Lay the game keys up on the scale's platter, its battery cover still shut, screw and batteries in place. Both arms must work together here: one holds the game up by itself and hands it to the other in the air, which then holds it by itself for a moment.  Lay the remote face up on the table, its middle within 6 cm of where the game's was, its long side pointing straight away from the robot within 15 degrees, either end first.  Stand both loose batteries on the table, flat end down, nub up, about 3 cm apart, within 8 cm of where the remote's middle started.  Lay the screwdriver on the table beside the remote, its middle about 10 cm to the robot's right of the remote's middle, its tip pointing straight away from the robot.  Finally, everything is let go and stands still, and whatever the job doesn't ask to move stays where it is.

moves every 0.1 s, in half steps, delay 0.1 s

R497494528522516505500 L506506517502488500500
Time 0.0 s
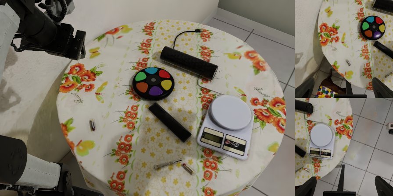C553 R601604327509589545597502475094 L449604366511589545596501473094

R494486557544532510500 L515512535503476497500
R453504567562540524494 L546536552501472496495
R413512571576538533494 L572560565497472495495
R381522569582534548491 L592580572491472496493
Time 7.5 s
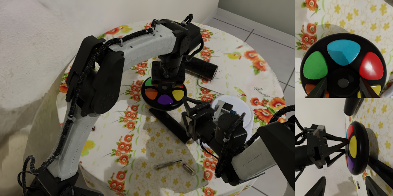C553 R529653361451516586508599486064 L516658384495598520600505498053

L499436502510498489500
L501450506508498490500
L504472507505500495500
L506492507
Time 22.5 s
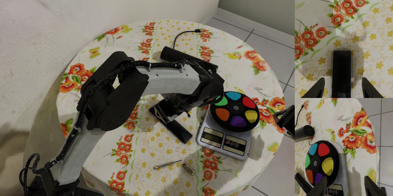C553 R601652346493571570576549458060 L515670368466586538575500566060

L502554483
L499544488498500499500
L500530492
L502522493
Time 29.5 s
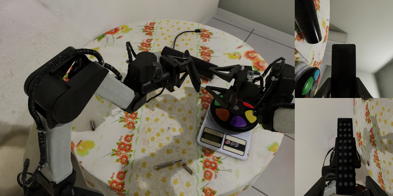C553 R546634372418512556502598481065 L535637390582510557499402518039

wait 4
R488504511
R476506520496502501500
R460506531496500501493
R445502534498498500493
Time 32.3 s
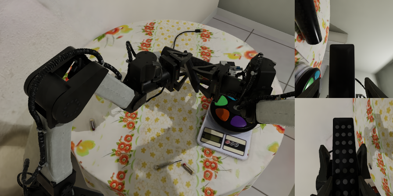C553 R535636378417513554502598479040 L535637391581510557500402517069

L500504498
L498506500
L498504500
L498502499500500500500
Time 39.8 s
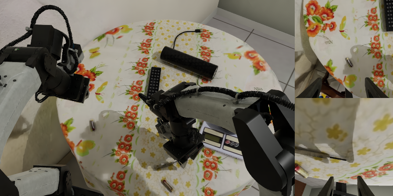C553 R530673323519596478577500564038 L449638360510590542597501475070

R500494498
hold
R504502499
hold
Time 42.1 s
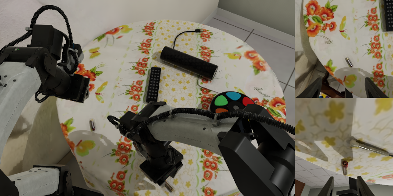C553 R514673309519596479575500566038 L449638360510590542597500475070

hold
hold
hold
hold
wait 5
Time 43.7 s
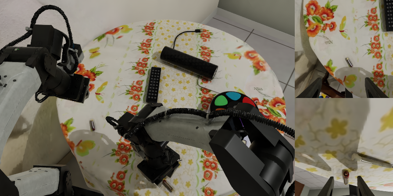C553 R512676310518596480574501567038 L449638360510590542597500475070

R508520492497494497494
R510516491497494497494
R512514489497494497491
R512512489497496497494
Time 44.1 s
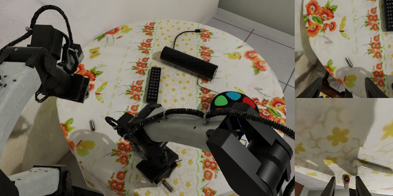C553 R511678311517597480574501568031 L449638360510590542597500475070

R512512489497496497487
R514512488497496495490
R510510489497496497488
R508508492499496496492
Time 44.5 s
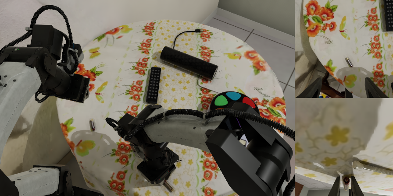C553 R512678311518596480573501568015 L449638360510590542597500475070

R506508492497496497487
R506508492498498499491
R506508490498498499492
R506508490498498499492
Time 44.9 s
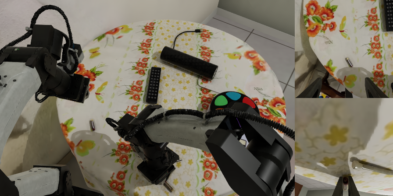C553 R512678311518596480573500568009 L449638360510590542597500475070

R506508490498498499492
R506508492
R506508490
R506508490
R506508490
R506508490
R507490496501500496492
R509474502505504495492
R500450535527512501492
R494426567548522511492
R495408602575534520492
R495398629596542530492
R504408639605550532492
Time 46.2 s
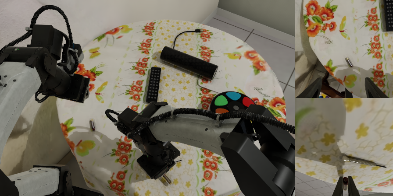C553 R511672317513599496578492562009 L449638360510590542597500475070

R509418650607554533492
R510424656610558534492
R509416661613558538492
R507410659615558541492
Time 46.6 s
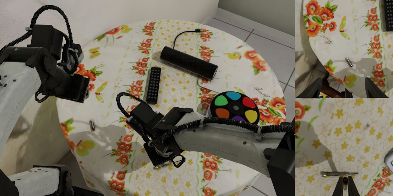C553 R515666331506593536590479539009 L449638360510590542597500475070

R508402657616558545492
R512404646612556544492
R514406637610554545492
R514418622601550541492
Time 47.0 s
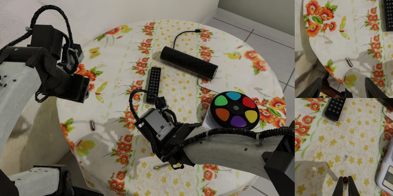C553 R517664347506570571597480512009 L449638360510590542597500475070

R521440608592548537492
R524466589577544528492
R527478576565538523492
R524486556552530518492
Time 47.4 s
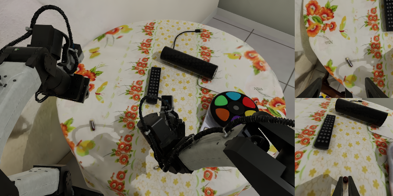C553 R518666359513545588599489491009 L449638360510590542597500475070

R522490540538524513492
R521484526527518510492
R521484517518514506492
R521484511511512503492
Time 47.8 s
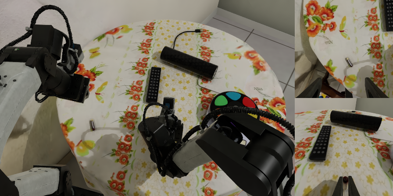C553 R519668364518532593598495483009 L449638360510590542597500475070

R521484509509512504492
R521486509509512504492
R521486509509512504492
R518486508509510504492
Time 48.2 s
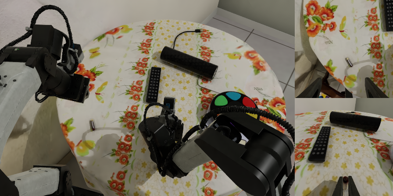C553 R520668365519532593598496482009 L449638360510590542597500475070

R512486505507508504492
R503486503507504502492
R499490502505502503492
R497492503
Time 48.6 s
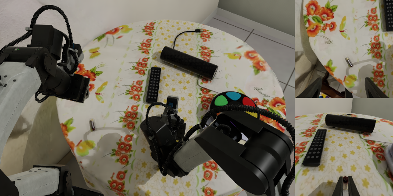C553 R522667365522529593597497478009 L449638360510590542597500475070

R496496501
R496498501
hold
hold
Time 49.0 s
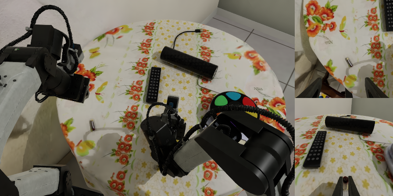C553 R522666365523528593597498477009 L449638360510590542597500475070

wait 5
R497504503
R497508505502500501492
R499514504
R497518505
R499510504
R499514502
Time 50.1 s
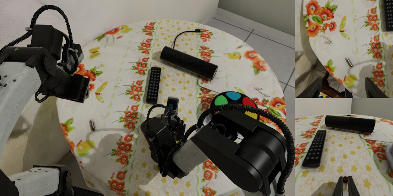C553 R522668366523527594597499477009 L449638360510590542597500475070

R498520500
R500500500500500500492
R500500500500500500492
hold
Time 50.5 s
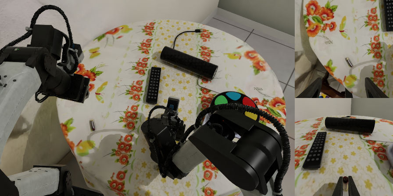C553 R522668366523526594597501476009 L449638360510590542597500475070

hold
R500504500495498497492
R500508500493496496492
R500514498493496496492
R500520498493496496492
R500520498493496496492
R500526498493496496492
R500532498493496496492
R500534498493496496492
R500500500500500500492
R500500500500500500492
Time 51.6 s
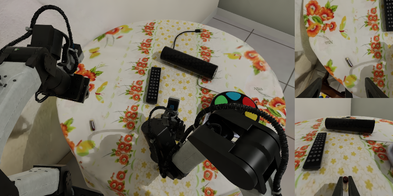C553 R522668366523525594597502476009 L449638360510590542597500475070

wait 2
R500504498495498497492
R500506498490496494492
R500512498490496494492
R500518498490496494492
R500500500500500500492
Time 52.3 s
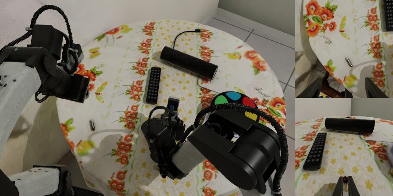C553 R522668366523525594597502476009 L449638360510590542597500475070

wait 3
R500500500500500500536 L500516492485484498500
R500500500500500500536 L499530486472468495500
R504504499498502499526 L504556484451454494487
R507508496497504497500 L510574483435448496487
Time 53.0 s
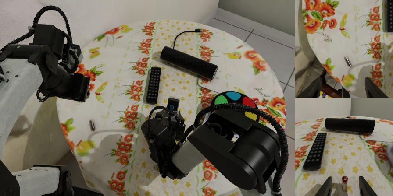C553 R522668366523525594597502476043 L449640360510593536598496482067

R506498482495504495500 L513592486425444498483
R504488466494504493500 L513602486421440499489
R500478451487498491500 L507612488424444502485
R490464436483490488500 L507616488427450504490
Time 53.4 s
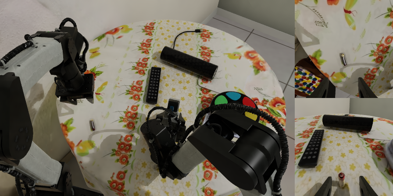C553 R523670364525528593597498475044 L452655363508600504599492509046

R527444450473488490500 L505596478441464502493
R570438466464492488500 L502574468455474503500
R618452485453494487500 L502536467473484500500
R646472499447496486500 L501514473484490502500
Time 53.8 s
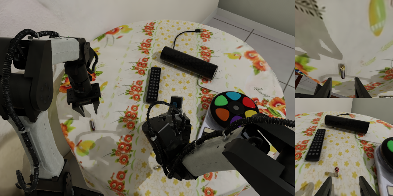C553 R527658359522535591598493479044 L453671363508598479596498526037

R659498502442496483500 L500508475486494501500
R652510499438492483500 L498506476486496501500
R641508504445492485500 L498506476486496501500
R630490517454494491500 L498506476486496501500
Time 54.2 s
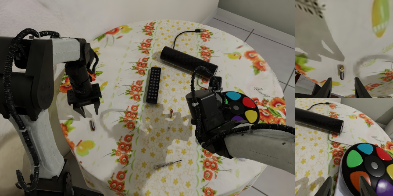C553 R556654362532553578595483473044 L453672363508597479596498529037

R594474522470494497500 L498506476488498501500
R565470523482494500500 L499502478488498501500
R523478511490490502500 L499500480490500500500
R499486504494488501500 L498500482492500502500
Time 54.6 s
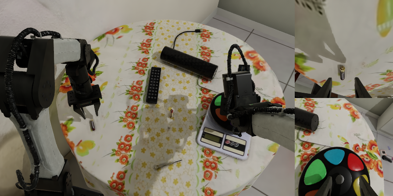C553 R575652366537564568593476471044 L453672362508597476595499530037

R488488501497490503500 L499500488
R490484502499492502500 L499500494
R491482504501494504500 L499500496
R492480508503494503500
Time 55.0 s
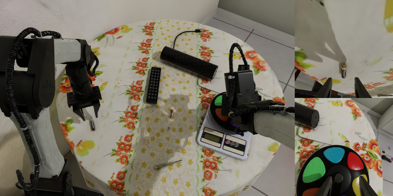C553 R575653365535566566594475475044 L453672361508596474595500530037

R494480508505494503500
R497482505
R499486502
R500490502
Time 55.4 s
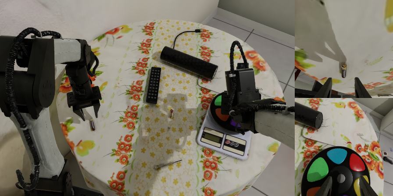C553 R574651366533566568595476477044 L453672360508596473595500530037

R502496501
hold
hold
hold
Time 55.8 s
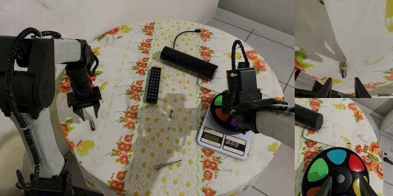C553 R574651366532566568595477477044 L453672360508596473595500530037

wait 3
L502514501502500500500
L505528503506500499500
L505536503
L504538509506500499500
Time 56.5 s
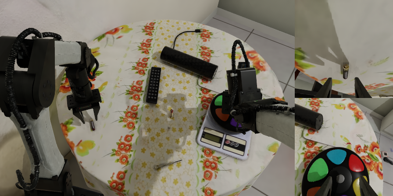C553 R574651366532566568595477477044 L453674359508596472595501530037

L506530515506500499500
L506528515
L505522513504500499494
L505516513504500499494
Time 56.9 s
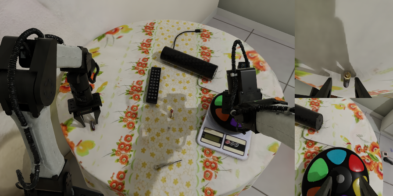C553 R574651366532566568595477477044 L453678358508596472595501531035

L505512513504500499491
L503510514504500499494
L503512514504500499488
L503510512504502501491
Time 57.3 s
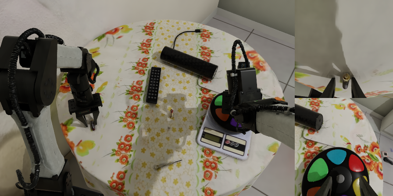C553 R574651366532566568595477477044 L454678358509596472595500531024

L501510512504502501488
L499510511502502501492
L499510511502502501487
L498512509503502503490
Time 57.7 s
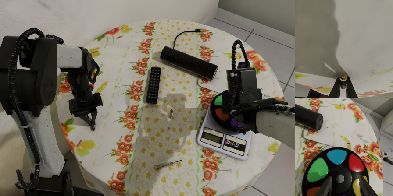C553 R574651366532566568595477477044 L454678358510596472595499531010

L498512509503502503492
L498512509503502503492
L498512509503502503492
L498512509
L498512509
L498512509
L498512509
L498512509
L498494509503500503492
L496478509
L513452526524500506492
L527426543543500508492
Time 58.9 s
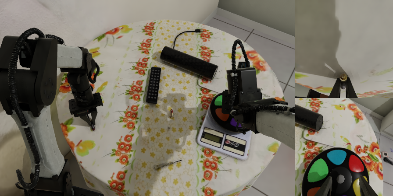C553 R574650366532565568595477477044 L454678358510596472595500532009

L564404544574508506492
L592396537594514505492
L609408522604518503492
L615418531608518502492
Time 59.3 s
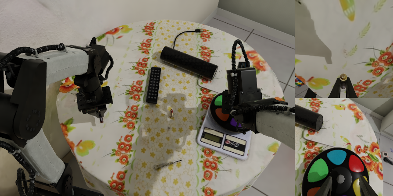C553 R574650366532565568595477477044 L465666359505600503597494522009

L619424540612516495492
L628418549617514489492
L637418544617514481492
L646412538615516475492
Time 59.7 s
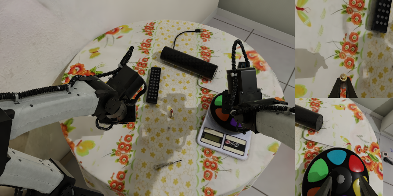C553 R574650366532565568595477477044 L484662355508589545600492497009

L636420534604514472492
L625424531596510470492
L605436532584508473492
L593440526576508475492
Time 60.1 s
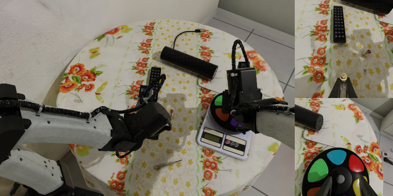C553 R574650366532565568595477477044 L503661354521563575597494477009

L583444527568506475492
L576450524562506474492
L563470521550504477492
L550484520541504482492
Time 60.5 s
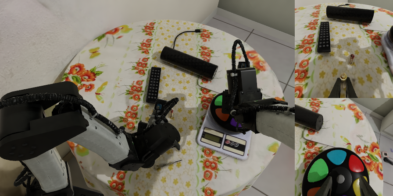C553 R574650366532565568595477477044 L513666354528543586595501468009

L538490521529502484492
L528492520523500486492
L521474517519498485492
L518462516517498484492
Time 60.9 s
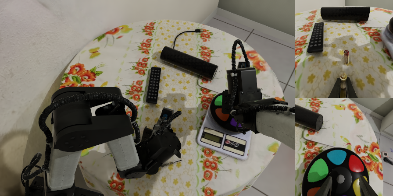C553 R574650366532565568595477477044 L517673356530536588594506466009

L516460513513498486492
L514462513511498487492
L511466512509498487492
L511466512509496487492
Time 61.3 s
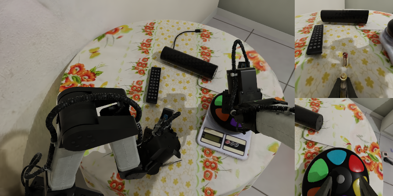C553 R574650366532565568595477477044 L517672356531534589594506466009

L513470509509498487492
L510474508508498490492
L510480506504498493492
L507488502
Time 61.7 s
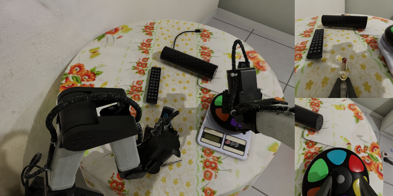C553 R574650366532565568595477477044 L518669357531530590594503466009

L507494502
L502496501
hold
hold
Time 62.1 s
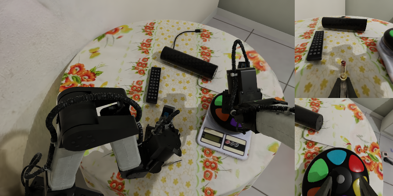C553 R574650366532565568595477477044 L519668357531528591594502467009

hold
L502504501500500498492
L505510503501500496492
L505516503
L504522501
L502520500
L502518501
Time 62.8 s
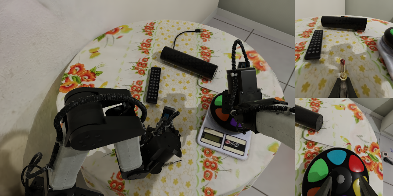C553 R574650366532565568595477477044 L519670358531528591594502467009

L502518501
L502520500
L500520500
L500520500
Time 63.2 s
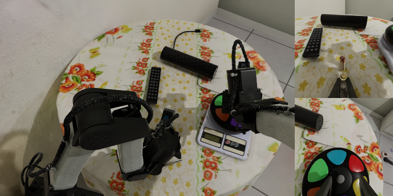C553 R574650366532565568595477477044 L519672358531528591594502467009

L502520500
L500522500
L498528499497502505492
L495534497496502507492
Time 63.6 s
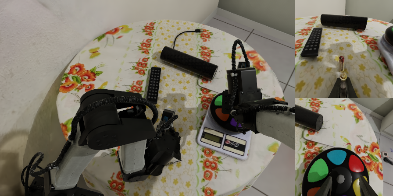C553 R574650366532565568595477477044 L520673358531526591595499468009

L500500500500500500492
hold
hold
hold
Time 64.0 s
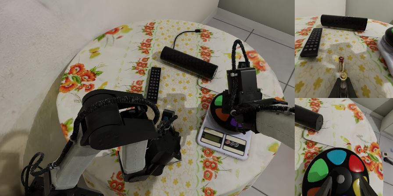C553 R574650366532565568595477477044 L520673358531525592595499468009

R506502484490498500500 L500502498500500500535
R511502470480496501500 L500502500500500500535
R525476467480498503500 L494506500499498504524
R533450473483500504500 L488510501498496507500
R529438484491500504500 L482504486496496509500
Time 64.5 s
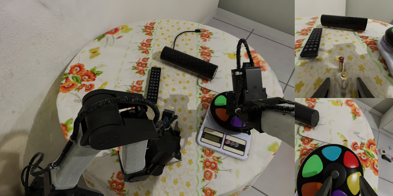C553 R577648364533568565594476477044 L520673358531525592595499468042

R522444490495498505500 L477494473497498511500
R507478488491494504500 L476488454492504516500
R497500488488494503500 L474492438487512522500
R490508492488492503500 L473502435475520533500
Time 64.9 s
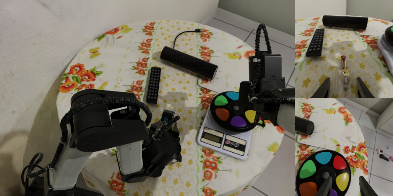C553 R582639363534568565594478474044 L519670355531527591595502468042

R489506497490494502500 L468514436467526543500
R489504499492494502500 L467526432459536551500
R490502500495494503500 L465542424450544558500
R492502500495494503500 L464554414442552566500
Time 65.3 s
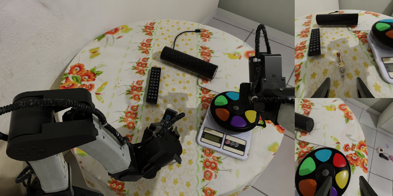C553 R582639362534569564594477475044 L517664347537540583589509456042

R494506500494496501500 L467552407439558569500
R496506499 L472538406435562570495
R500506500 L474530405433566568495
R500508500 L471530410433566568500
